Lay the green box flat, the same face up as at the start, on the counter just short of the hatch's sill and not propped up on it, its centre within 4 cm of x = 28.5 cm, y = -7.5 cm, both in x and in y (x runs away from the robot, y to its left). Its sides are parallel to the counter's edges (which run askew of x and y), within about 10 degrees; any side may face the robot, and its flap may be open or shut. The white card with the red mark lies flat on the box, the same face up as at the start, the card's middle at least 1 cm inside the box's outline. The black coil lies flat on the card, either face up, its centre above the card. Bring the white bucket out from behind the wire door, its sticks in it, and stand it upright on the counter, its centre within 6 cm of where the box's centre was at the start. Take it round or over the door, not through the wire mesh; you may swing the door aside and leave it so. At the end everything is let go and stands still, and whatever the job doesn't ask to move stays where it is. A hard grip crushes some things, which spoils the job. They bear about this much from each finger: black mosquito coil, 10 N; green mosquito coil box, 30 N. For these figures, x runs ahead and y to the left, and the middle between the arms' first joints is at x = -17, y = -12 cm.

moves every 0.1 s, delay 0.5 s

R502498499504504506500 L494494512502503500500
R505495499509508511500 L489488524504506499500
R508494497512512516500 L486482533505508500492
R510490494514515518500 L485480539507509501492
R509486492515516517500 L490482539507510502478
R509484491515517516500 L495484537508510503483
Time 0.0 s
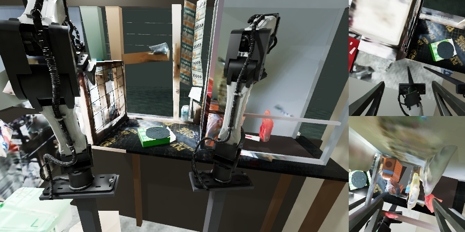C522 R580530433493587549600504507094 L420531395498590543600498509094

R511487490512519515500 L503485531507509503476
R514490489509520515500 L509488526506508502484
R517494488505521514500 L517490515504505502479
R519497486503523513500 L520490506503502503487
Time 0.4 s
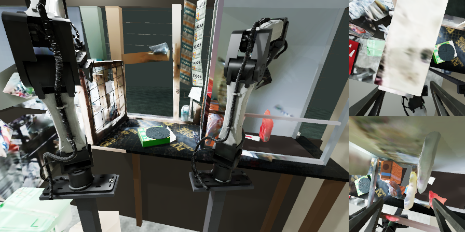C522 R585533431489583554598517494094 L415530404500591542600498505082

R519501486499522512490 L525490502504500503493
R519504486497522511490 L528490500505498502500
R520506487494522510494 L529490498505497501500
R524509487491522509500 L529491498505496501500
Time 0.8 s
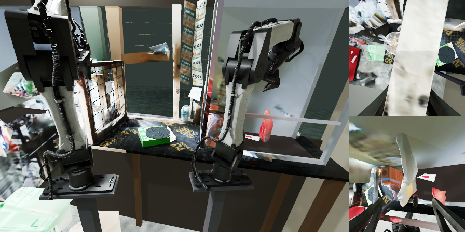C522 R591532427491578562592531474094 L415529412501590543600500497051

R526511487489523508500 L527492499505495500500
R527510487488523507500 L526494499504495499500
R527510487487524507500 L519494500504496497500
R528512488486525507500 L513494500504498496500
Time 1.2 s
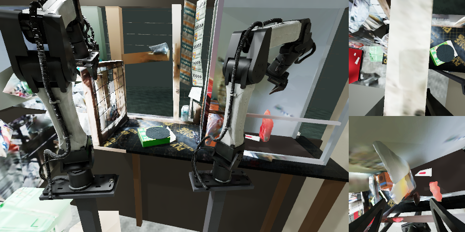C522 R598533422497578562580539455085 L422529412499591542600504494042

R528515491485526508500 L508495498504498496500
R527518493484527508500 L508495495503500496500
R525519496485525508500 L509497480502500496522
R523520498485524508500 L509498466500501497522
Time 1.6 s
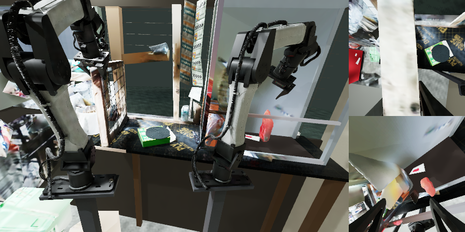C522 R605537420503584554566539436084 L432528412498590543600506494042

R514515499488519506500 L509499464499501497512
R514518502488519506500 L510500459498501498520
R515521503488521506500 L511504457496501500520
R520528505487523507500 L522507466497501503521
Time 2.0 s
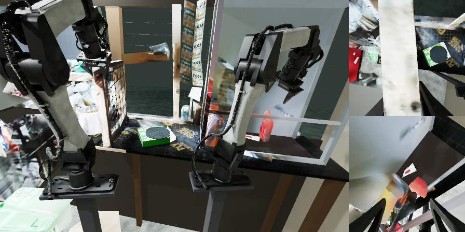C522 R615542419508591541546533418084 L433528411498590544600504496047

R521535505486524508500 L529506476499501506511
R518535503487522508500 L533508491502498505506
R515531502489520506500 L529509502505493504500
R513527501491519505500 L528509510507490502500
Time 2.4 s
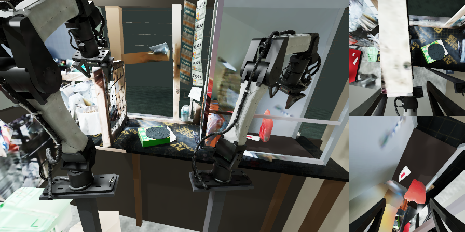C522 R622548421509595529528526408084 L435527403500589546600503495077

R511526501493518504500 L529511516511487498500
R511528502494517504500 L531513519514485495500
R511531502494516504500 L533516521515484493500
R509527502495513503500 L526509520514485493500
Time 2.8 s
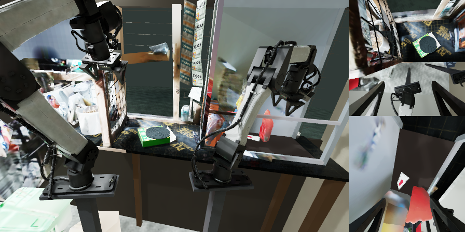C522 R629559425507598517507517402084 L449529395502589546598507482093

R508531500494513504500 L523511516512485493500
R506533499494514505500 L522518512509485494500
R505540497494516507500 L525527507506486495500
R503535495494513506500 L519521506505488496500
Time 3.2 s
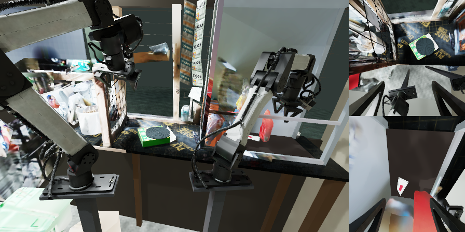C522 R632567425503599511490511401084 L460535397499587550599509486093

R500532493494511506500 L519521507507487496500
R498527493494510506500 L519522508508486496500
R496528491493510507500 L522530508508485498500
R496526491493509507500 L518524508508487498500
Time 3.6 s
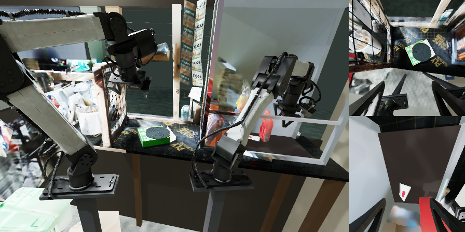C522 R635575427502600509478509403084 L468542399497583556600506497093

R495521491494506506500 L520521512511486497500
R496513491495504504500 L523519516515485496500
R497509492496503503500 L524520517515485497500
R497508492496503503500 L524526515514486497500
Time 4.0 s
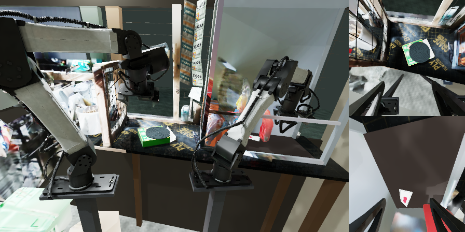C522 R635583428498600506468506405084 L474552400493582557600505506093

R497507492496502503500 L522527514513486496500
R497507492496502503500 L521530513513487496500
R497507492496501503500 L516523510511490497500
R497505493497501503500 L511525508508492497500
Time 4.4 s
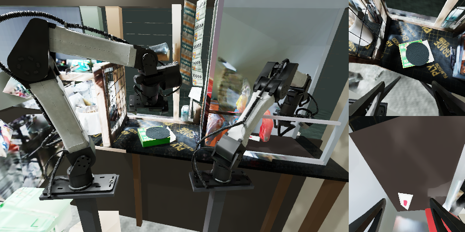C522 R635587427496600505464503407084 L482561402487579560598503517093

R496502494497500502500 L508525507506494497500
R496500496 L506527506504496499500
R497499498 L504526505503497500500
R498498500 L502517504503497500500
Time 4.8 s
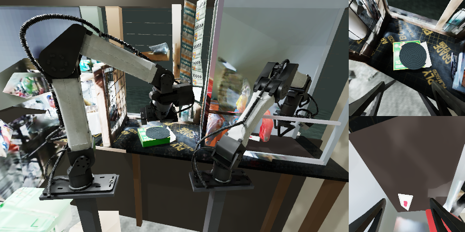C522 R635588427495600504462502407084 L489572406481574565596499529093

R499498501 L498513502502498502500
R499498501 L494511501501498504500
R500498502 L490512499500499506500
R501499502 L489512499499499507500
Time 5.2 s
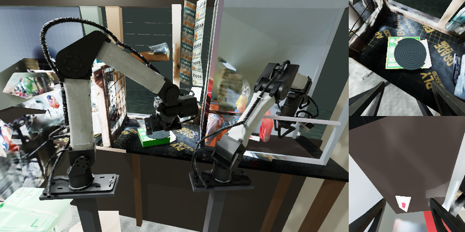C522 R635589425493600501462499408084 L492580407481573566594495533093

R501498502 L489511499499499507500
R501499501 L489511499499499507500
R501499501 L489512498499499507500
R501499501 L489511498499499507500
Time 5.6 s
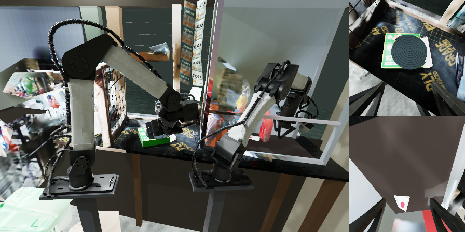C522 R634589425492600500462497408084 L493584408481573566594494534093

R501499501 L491508498499499506500
R501499501 L492505499500499505500
L492504499500499505500
R501499501 L492504499500499505500
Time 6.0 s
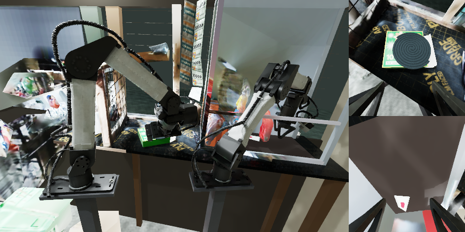C522 R634589425492600500462497408084 L492587407479573565594497534093

R501499501 L492504499500499505500
L492504499500499505500
L493503499500499504500
L493501500500500503500
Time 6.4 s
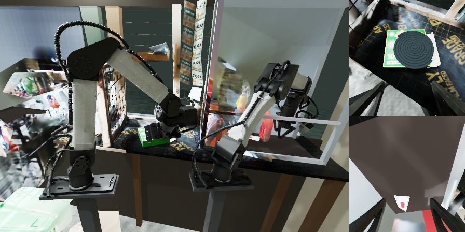C522 R634589425492600500462497408084 L491589407477573564594499534093

L495499500
L496498500
L497497501
L498497501
L498497500
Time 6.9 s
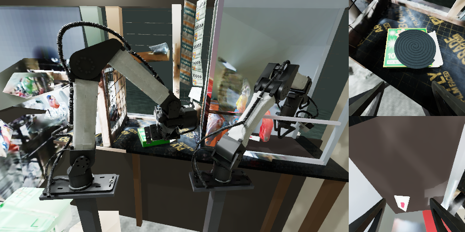C522 R634589425492600500462497408084 L491590407476573564594500535093

L498498500
L499498500
L500498500
hold
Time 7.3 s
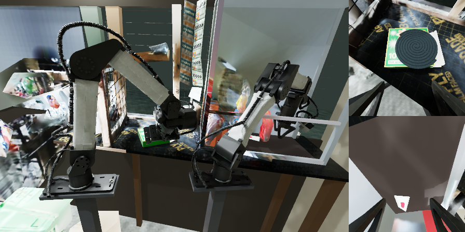C522 R634589425492600500462497408084 L490590406475573564594501535093

hold
L501498501
L501498501
hold
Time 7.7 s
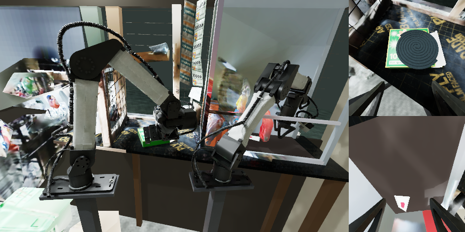C522 R634589425493600500462498408084 L489590406474573564594502535093

hold
hold
hold
hold
R498500502501501500500 L508508505502499497500
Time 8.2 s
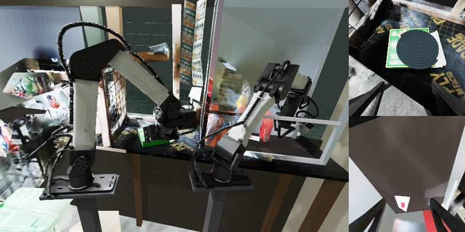C522 R634589425493600501462498408084 L489590406474573564594503535093

R497501504502502501500 L514518509503499494500
R495501506503503501500 L518527512503499493500
R493501506503504502500 L518535514503499494500
R492501507503504502500 L511533514501499497500
R491499509504504502500 L506526515
R490498510504504502500 L501517517501499498500
R489497511505504502500 L498514517500500500500
R489495511505504502500 L493514518499498502500
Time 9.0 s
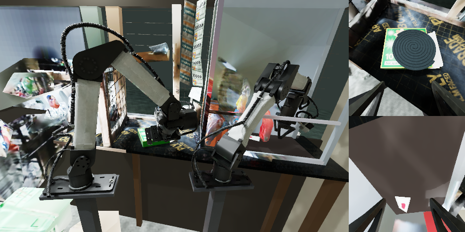C522 R634590425493600501461498408084 L491593408476572565594499535093

R489494511505504502500 L490514520498496503500
R490492511505505501500 L491513523498496501500
R489492511505505501500 L492513527498497500500
R489492511505504501500 L497511530500502496500
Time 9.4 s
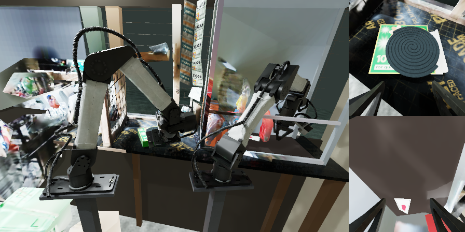C522 R633592425491600501458497409084 L491597413476572565593498537093

R489492511505504501500 L504508533502507491500
R490492511505504501500 L506505533504513489500
R489492511505504502500 L506500532505517488500
R489492511506504502500 L508492533506520488500
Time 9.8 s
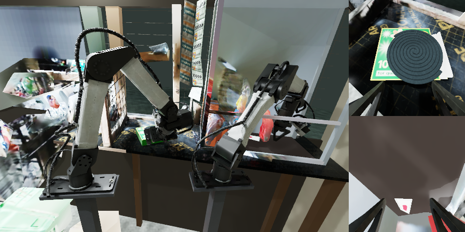C522 R631594427490599502455497411084 L486598419471572564591500542093

R489492511505504502500 L511487535507523488500
R489492511505504502500 L511488534507526490500
R489492512505504501500 L510489532507528491500
R488493511505504502500 L510489531506530492500
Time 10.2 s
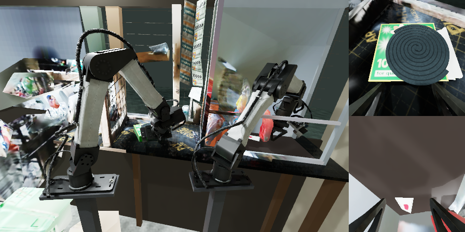C522 R630594428489599503452497412084 L480601427472573563592501539093

R488493510505504502500 L511488531506531493500
R489492511506505502500 L512488530506531493500
R489492511505505502500 L512489528506531494500
R489492511505504501500 L512490525505529495500
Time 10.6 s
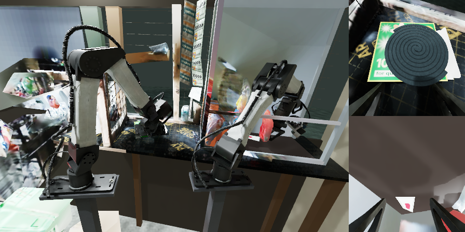C522 R628595429488599505449498414084 L475601434485574566597497525093

R489492512505504501500 L511491522505526496500
R488492511505504502500 L511493521505523496500
R490492511506504502500 L511492523505521496500
R489492511506504502500 L510492522506516497500
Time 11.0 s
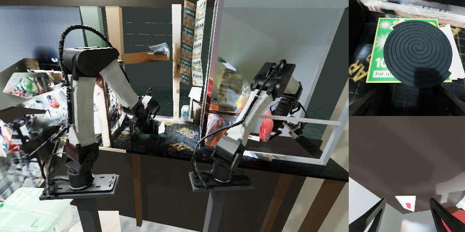C522 R626596430486599506446498416084 L470602440500576565600497504093

R489493510505504502500 L510492521507511498500
R489492511505504502500 L511493518506507498500
R489492512505504502500 L510493517506504498500
R488492511505504502500 L508492512506503498500
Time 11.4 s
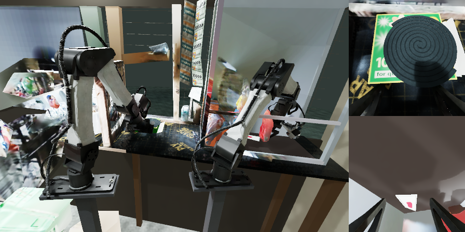C522 R624597432486599508444499418084 L466603442509578561599499487093

R488492511505504502500 L507490506505502497500
R488492510505504502500 L503486497499500500500
R489492511505504502500 L499482487494499502500
R490493510505504502500 L499474486487498503500
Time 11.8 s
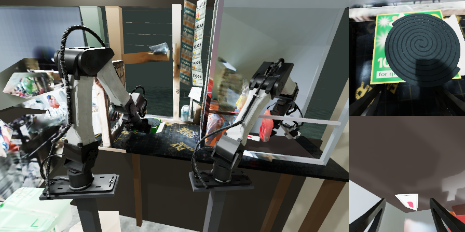C522 R622597433485598510441499419084 L464603444511579561598502480093

R490493510505503502500 L502467490483496504500
R490493508504503502500 L510469501480495503500
R491493508504502501500 L516478503477495502500
R491493506503501501500 L522489504472495502486
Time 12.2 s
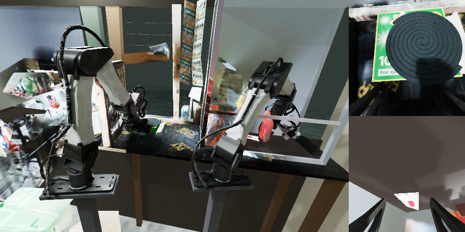C522 R620598434484598511438499421084 L463603442508581559598504480093

R491493505503501502500 L525501503468496503486
R492493505503501502500 L525504507477497500478
R492492505503501502500 L523503508488498497486
R492492505503501502500 L522503509496498494493
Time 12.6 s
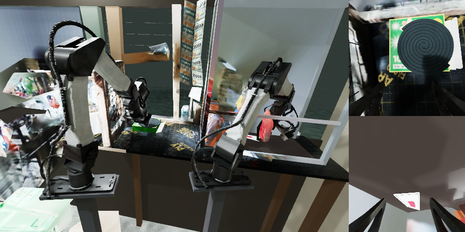C522 R619599435483598512436499423084 L461591443501588548598508484093

R492492505503500501500 L523502513500499493500
R492492505503500501500 L526503518502500492500
R493492505503500501500 L525505515502500492500
R495491505503500501500 L524505515503501492500
